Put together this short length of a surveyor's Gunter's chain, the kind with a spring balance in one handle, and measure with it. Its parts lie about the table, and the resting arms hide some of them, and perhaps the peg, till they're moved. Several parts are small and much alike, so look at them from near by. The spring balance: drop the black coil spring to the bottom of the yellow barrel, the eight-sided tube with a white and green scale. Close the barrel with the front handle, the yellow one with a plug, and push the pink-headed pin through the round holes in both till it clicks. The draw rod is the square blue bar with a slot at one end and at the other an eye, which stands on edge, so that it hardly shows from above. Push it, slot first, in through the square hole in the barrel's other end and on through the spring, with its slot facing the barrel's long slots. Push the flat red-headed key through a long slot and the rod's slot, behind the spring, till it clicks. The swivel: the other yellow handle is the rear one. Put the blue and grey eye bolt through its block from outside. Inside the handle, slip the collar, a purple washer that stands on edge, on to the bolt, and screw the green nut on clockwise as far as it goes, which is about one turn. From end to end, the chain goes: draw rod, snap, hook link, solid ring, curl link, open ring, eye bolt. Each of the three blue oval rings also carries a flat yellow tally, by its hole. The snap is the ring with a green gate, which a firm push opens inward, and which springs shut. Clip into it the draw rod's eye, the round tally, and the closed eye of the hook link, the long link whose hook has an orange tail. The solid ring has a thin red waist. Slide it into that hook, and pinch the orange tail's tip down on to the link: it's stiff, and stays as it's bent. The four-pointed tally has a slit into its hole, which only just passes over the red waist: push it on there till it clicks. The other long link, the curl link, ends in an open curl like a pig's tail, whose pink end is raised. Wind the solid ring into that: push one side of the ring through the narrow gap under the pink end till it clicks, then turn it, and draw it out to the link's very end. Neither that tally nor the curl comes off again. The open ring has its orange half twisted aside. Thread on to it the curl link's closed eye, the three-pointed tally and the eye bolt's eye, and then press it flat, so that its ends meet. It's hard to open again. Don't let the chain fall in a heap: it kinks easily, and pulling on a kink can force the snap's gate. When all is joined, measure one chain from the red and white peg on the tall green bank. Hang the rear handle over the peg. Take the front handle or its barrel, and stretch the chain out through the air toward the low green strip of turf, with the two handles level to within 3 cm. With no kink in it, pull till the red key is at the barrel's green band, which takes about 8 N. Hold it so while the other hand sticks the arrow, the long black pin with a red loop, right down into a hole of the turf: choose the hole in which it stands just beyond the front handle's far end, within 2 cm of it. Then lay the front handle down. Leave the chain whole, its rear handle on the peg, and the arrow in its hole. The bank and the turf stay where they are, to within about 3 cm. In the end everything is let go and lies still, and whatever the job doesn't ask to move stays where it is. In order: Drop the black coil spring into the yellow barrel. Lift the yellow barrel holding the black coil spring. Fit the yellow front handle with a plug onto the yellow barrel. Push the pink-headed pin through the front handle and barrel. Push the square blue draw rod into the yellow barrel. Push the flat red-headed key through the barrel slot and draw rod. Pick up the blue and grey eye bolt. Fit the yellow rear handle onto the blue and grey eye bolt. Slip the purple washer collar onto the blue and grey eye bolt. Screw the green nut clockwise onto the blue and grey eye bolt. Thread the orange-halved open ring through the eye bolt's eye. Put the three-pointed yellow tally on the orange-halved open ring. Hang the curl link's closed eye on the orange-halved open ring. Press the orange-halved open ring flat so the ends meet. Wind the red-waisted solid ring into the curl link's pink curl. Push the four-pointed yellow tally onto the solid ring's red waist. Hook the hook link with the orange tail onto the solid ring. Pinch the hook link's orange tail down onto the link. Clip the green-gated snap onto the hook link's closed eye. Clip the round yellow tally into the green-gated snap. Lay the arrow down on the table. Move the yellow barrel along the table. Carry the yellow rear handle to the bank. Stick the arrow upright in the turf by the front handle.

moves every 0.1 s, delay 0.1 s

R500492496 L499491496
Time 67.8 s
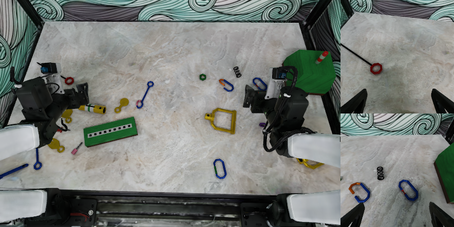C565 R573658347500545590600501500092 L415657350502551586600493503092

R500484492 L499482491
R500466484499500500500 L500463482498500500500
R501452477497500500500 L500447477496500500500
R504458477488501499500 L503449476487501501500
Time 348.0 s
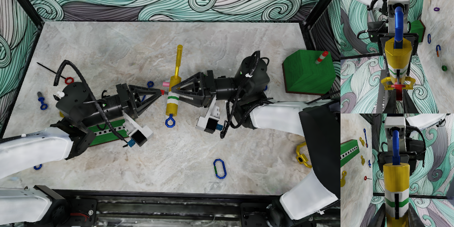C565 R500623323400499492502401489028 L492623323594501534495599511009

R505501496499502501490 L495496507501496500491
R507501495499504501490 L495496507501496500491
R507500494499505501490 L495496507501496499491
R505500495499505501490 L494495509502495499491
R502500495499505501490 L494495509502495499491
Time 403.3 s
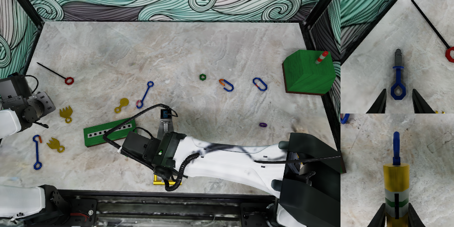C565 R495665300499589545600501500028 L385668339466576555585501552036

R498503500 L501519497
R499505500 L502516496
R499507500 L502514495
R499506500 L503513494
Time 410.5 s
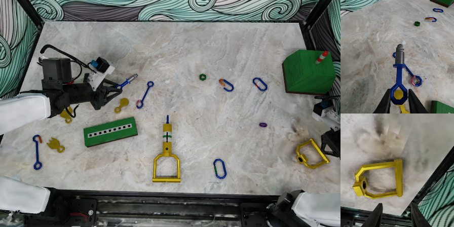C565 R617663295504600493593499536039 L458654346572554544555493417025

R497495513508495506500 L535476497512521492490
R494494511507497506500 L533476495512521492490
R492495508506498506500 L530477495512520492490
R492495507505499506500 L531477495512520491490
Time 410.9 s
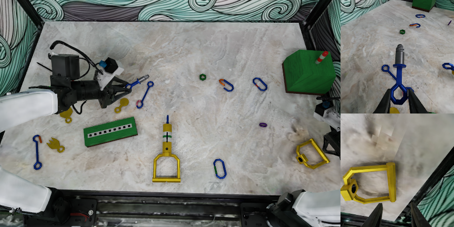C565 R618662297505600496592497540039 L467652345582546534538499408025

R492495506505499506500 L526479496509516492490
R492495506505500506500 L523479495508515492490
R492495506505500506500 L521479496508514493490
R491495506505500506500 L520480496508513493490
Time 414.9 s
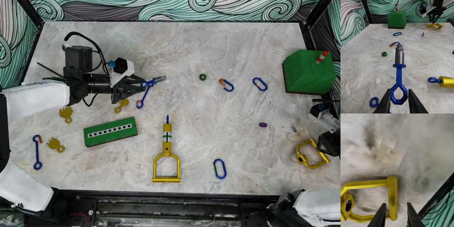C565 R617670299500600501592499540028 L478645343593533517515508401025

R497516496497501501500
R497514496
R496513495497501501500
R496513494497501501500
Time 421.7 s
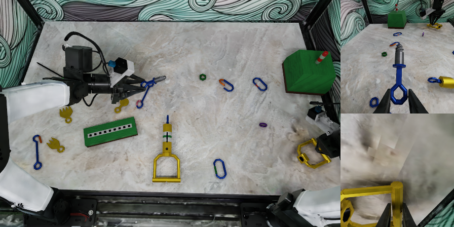C565 R617673298500600500592500538015 L478645343593533517515508401025

R491472507500498494490
R485460519503495488490
R479456531508493483490
R480459535511495481490
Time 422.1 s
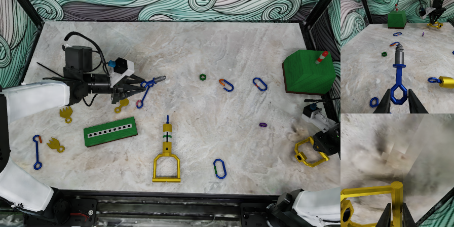C565 R611666302507600501589494544015 L478645343593533517515508401025

R485469529510498483490
R485473528511500484490
R484473531514500484490
R484472531515500484490
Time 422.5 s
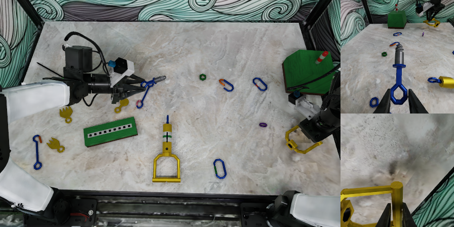C565 R603660311521598508584478549015 L478645343593533517515508401025

R481471532518500485490
R480471531519501486490
R479471531520501487490
R477470532521502489490
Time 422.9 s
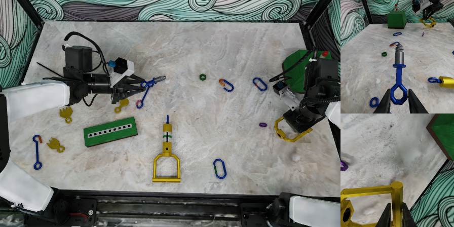C565 R594655319532593521578462550015 L478645343593533517515508401025

R476470532523502490490
R475468531524502491490
R473466531526502493490
R472465531526502495490
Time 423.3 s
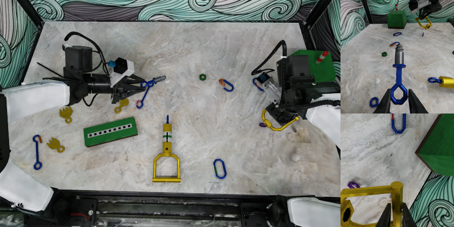C565 R584651327538585535573449546015 L478645343593533517515508401025

R472466530526502496490
R470465529527502498490
R468464529528502499490
R468464528528502500490
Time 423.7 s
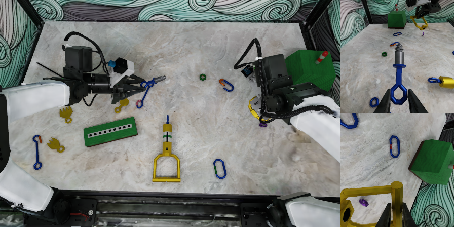C565 R573646333539577551569439538015 L478645343593533517515508401025

R466465526528502502490
R465465525528502504490
R466468523527502505490
R465469521527502507490
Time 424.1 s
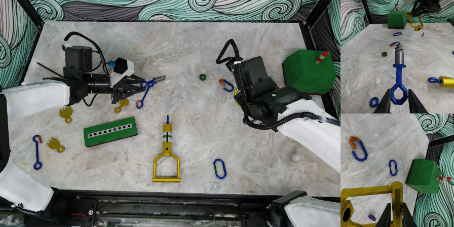C565 R560640338536566566569433528015 L478645343593533517515508401025

R463468519527502509490
R465468518526502509490
R463466517526502512490
R462466515527502514490
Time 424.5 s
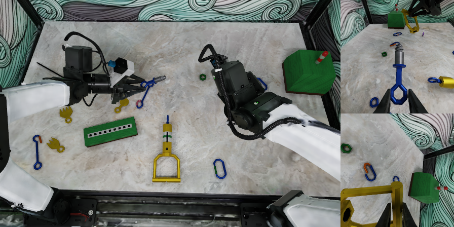C565 R549636342531555577572433519015 L478645343593533517515508401025

R466468513524502513490
R465467511524501515490
R463465510525501517490
R468466508523502517490
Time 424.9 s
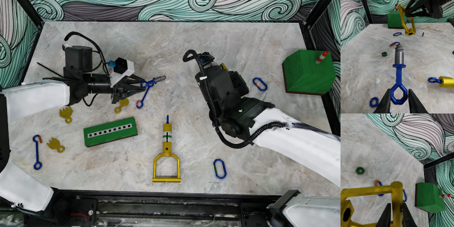C565 R537633343524545586577437511015 L478645343593533517515508401025

R466467506522501518490
R469468505521502519490
R470469504520501519490
R478471503517502516490
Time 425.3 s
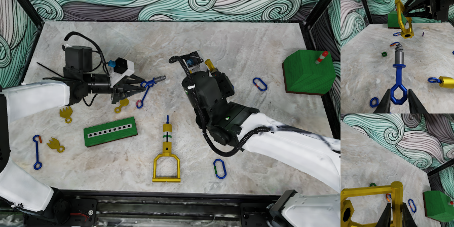C565 R526630344516535592583445506015 L478645343593533517515508401025

R483475503513503513490
R486479503511503511490
R485482502510503510490
R486480503510503509490
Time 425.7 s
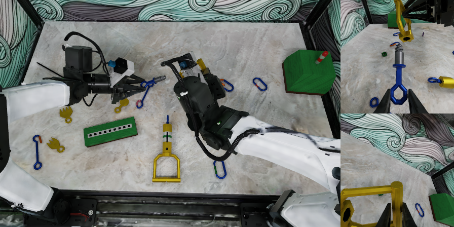C565 R521631343514532594586449505015 L478645343593533517515508401025

R487478503510503509490
R488476504509503510490
R488475504509503510490
R487474505509503510490
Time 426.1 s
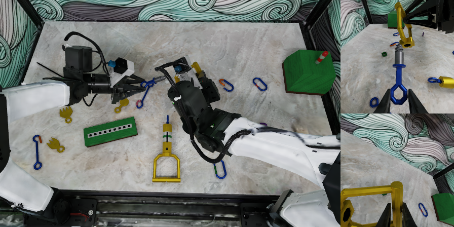C565 R519633343514532594586449504015 L478645343593533517515508401025

R488473505509503509490
R491473505509503509490
R493472505509503509490
R494472505509503509490
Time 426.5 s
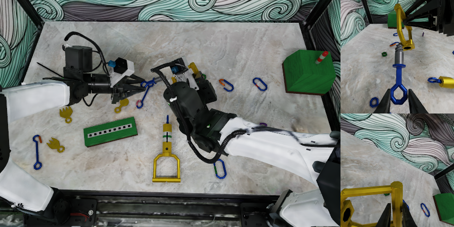C565 R518633343514531594586450504015 L478645343593533517515508401025

R494473505509503509490
R494473505509503509490
R494473505509503508490
R494473505508502508490
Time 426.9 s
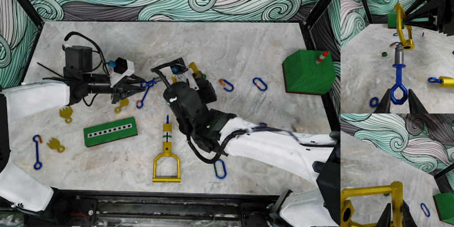C565 R518632343514531594587450503015 L478645343593533517515508401025

R494473505508502508490
R494473505508502508490
R494473505508502508490
R494473505508502508490
R494473505508502508490
R495476505508502508490
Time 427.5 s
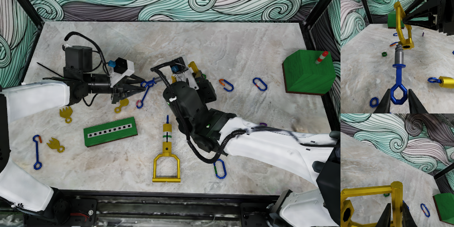C565 R517630344514529595588452502015 L478645343593533517515508401025

R497482503506502506490
R500490501503501503490
R500494500
R500495500
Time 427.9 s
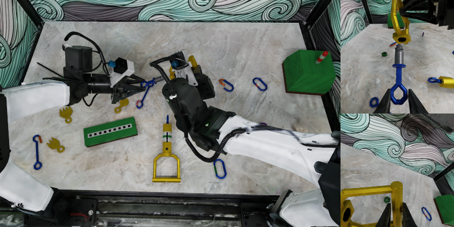C565 R516627344514525596589455499015 L478645343593533517515508401025

R500495500
R500495500
R500495500
R500495500
R500496500
R500496500
R500497500
R500497500
R500497500
R500497500
R501497499
R501497499
R500497499
R500497499
R501497500
R501497500
R498498500
R495498501
R493499502
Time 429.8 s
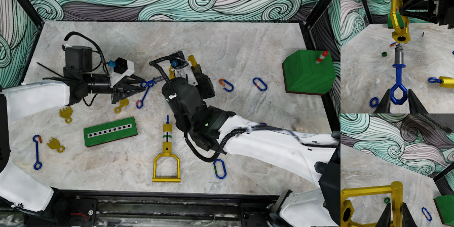C565 R516626344514525596590456498015 L478645343593533517515508401025

R491502502500500499490
R491507501
R491511500498501498490
R495511500
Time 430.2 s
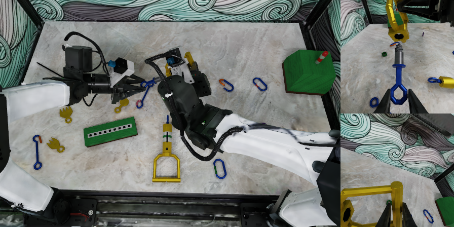C565 R512625345514523596590457498015 L478645343593533517515508401025

R498509500
R501509500498501497490
R501510500498500497490
R501510500498500497490
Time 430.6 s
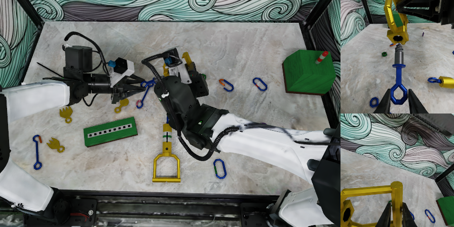C565 R512624345514523596591458497015 L478645343593533517515508401025

R500510500498500497490
R500510500498500497490
R501510500498500497490
R500510500498500497490
R500510500498500497490
R500510500498500497490
R500510500498500497490
R500510500498500497490
R500509500498500497490
R501506499
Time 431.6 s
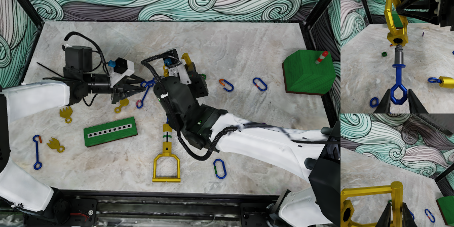C565 R512626345515524596590457497015 L478645343593533517515508401025

R501504499
R501503499
R501503499
R501503499
R501503499
R501503499
R501503499
R501502499
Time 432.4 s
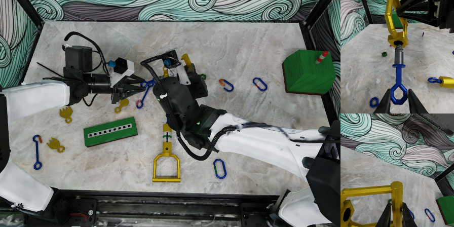C565 R512626345515524596590456497015 L478645343593533517515508401025

R501502500
R501502500
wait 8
R499502500
R498503500499499499490
R496504499
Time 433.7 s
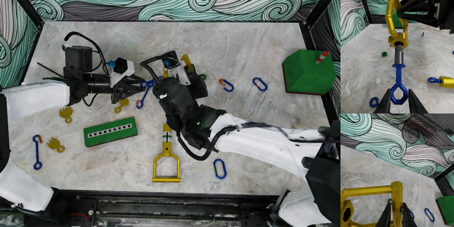C565 R512627345515525596589455498015 L478645343593533517515508401025

R495503499
R493502499
R493501499
R490502499
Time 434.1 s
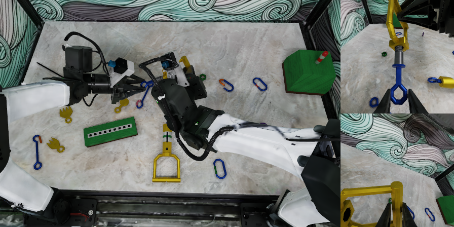C565 R511628345515525596589454498015 L478645343593533517515508401025

R485504499
R486504499
R483504499 L501499499
R482505498499496502490 L502498498
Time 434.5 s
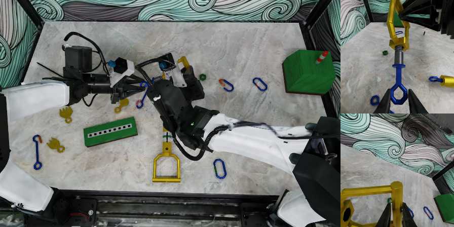C565 R511629345519523595588453494015 L477645343592534518516507402025

R480506498498496502490 L502498498
R478507498498495502490 L503497497
R476507497498494502490 L504497497
R474508497497493502490 L504497496
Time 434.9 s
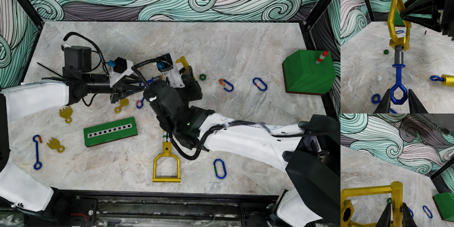C565 R510629345522522595587453490015 L477646344592535519518508402025

R474508497497492503490 L505496495501503498490
R475508497497491503490 L505496495501503498490
R476508496496491503490 L506495494501503498490
R476507496496490503490 L507495494501503498490
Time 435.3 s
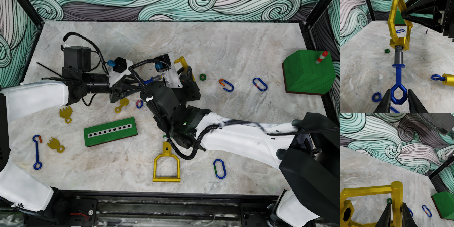C565 R510629345524521595587452488015 L476646344591536520518508402025

R476507496496490503490 L506495494501503498490
R476507497496490503490 L506495495501503498490
R476507497496490504490 L507495495501503498490
R476507497496490503490 L507495495501503498490
R476507497496490503490 L507495495501503498490
R476507497496490503490 L507495495501503498490
R476507497496490503490 L507495495502503498490
R476507497496490503490 L506495495502503498490
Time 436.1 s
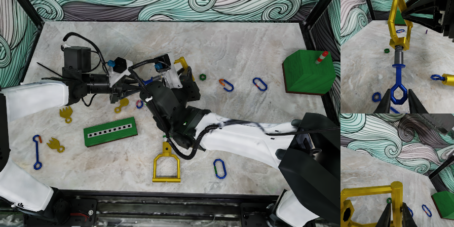C565 R510629345524521595587452488015 L476646344591536520519507402025

R476506497496490503490 L506495495502503498490
R476506497496490504490 L506494495502503498490
R477506497497490504490 L506494496502504498490
R477506497497490504490 L506493496503504498490
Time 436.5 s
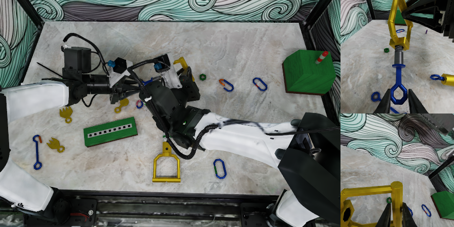C565 R509630345525521595587451489015 L476647344591536520519506402025

R477505497497490504490 L506493496503504498490
R477505497497490504490 L506493496503504498490
R477505497497490504490 L506493496503504498490
R477506497497490504490 L506493496503504498490
R477506497497490504490 L506493496503504498490
R477505497497490504490 L506493496502503498490
R477505497497490504490 L506493496502503498490
R478505497497490504490 L506493496502503498490
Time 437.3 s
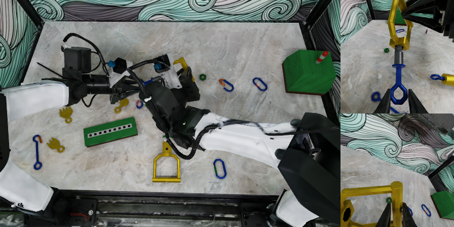C565 R509630345525521595586451488015 L476647344591536520519507402025

R500500500500500500490 L506493496502503498490
L506493496502503498490
L506494496502503498490
R497502501 L504494496501503498490
R496502501 L503495496501503498490
R496502501499497501490 L503495496501503498490
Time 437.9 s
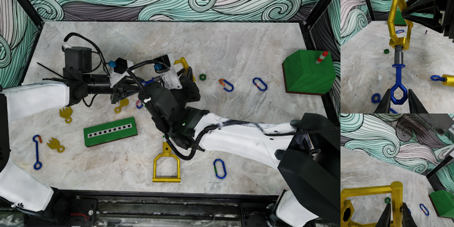C565 R510629344527520594586451486015 L477646344591535520518508402025

R499500503497494502490 L503495496501503498490
R503495506496488503490 L503495496501502498490
R506492506495485504490 L503495496501502498490
R505493505496487504490 L503495496
R502494503498491503490 L500497497
R500496503499494502490 L497499499
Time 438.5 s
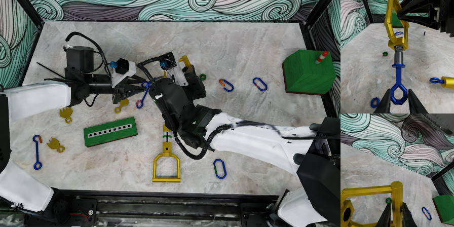C565 R512628345518524595587451496015 L479645343592534518516510402025

R500497502500496503490 L497500499
R500498501500496503490 L497500499
R500498501500496503490 L497500499
R500497501500496503490 L497500499
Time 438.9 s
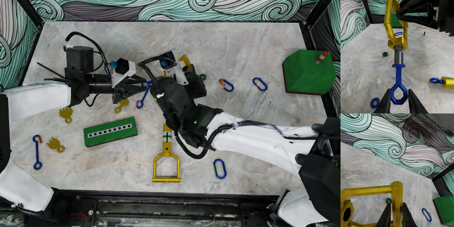C565 R512628346517524595587451497015 L479645343592534518516509402025

R500497501500496503490 L497500499
R500498501500496503490 L497500499
R500497501500497503490 L497499499
R500497501500497503490 L497499499
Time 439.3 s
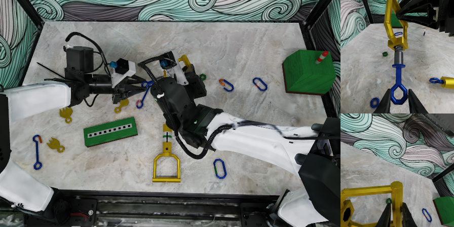C565 R511628346516525596587451498015 L478645343592534518516509402025

R501497501500497503490 L498499499
R501497501500497503490 L498499499
R501497501500497503490 L498499500
R501497501500497503490 L498499500
R501497501500498503490 L498499500
R501497501500498503490 L498499500
R501497501500498503490 L498499500
R502497501500498503490 L498499500
R502496501500498503490 L499499500
R502497501500498503490
